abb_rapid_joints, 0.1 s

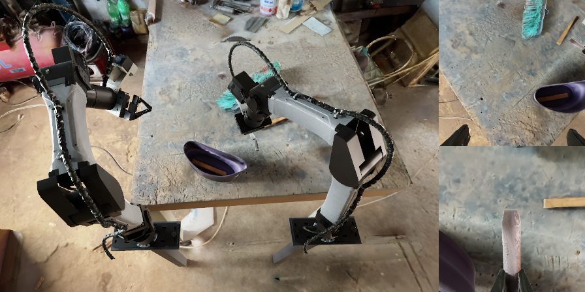R joints 38 102 85 -60 7 19, 312 -58 124, 24 4 -97, 32 -95 4, 14. L joints 19 83 90 -78 38 44, 310 274 273, 43 -51 -74, -58 -79 19, 92. Camera -160 45 839, 50 0 -87, -3 -100 -1
T_ROB_R: MoveAbsJ [38.3,102.4,85.1,-59.8,6.5,18.7], vmax, fine, tool0;
T_ROB_R: g_MoveTo 14.0;
T_ROB_L: MoveAbsJ [18.5,83.1,90.0,-78.0,38.1,44.4], vmax, fine, tool0;
T_ROB_L: g_MoveTo 92.1;

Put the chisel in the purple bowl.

T_ROB_R: MoveAbsJ [47.4,103.9,88.0,-58.7,3.1,7.6], vmax, fine, tool0;
T_ROB_R: g_MoveTo 0.0;
T_ROB_L: g_MoveTo 93.2;
